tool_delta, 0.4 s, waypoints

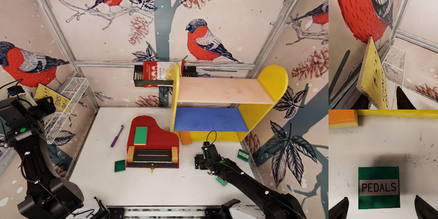R 258 815 312, 1 89 46, 100 -2 2, 94. L -535 448 446, -27 21 94, 91 -26 31, 37. Camera 875, 2 75 67, 100 -2 0

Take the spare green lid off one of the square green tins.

R509495526503505499501 L492505449498497500502
